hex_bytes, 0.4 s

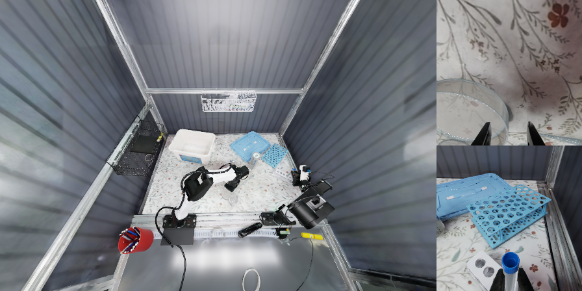R 516 771 391, -12 31 94, 99 2 12, 12. L 93 875 321, 0 100 0, 65 0 76, 32. Camera 902, 0 77 63, 100 0 0

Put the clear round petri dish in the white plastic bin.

802804802800800800EE37F6803803800800800A80
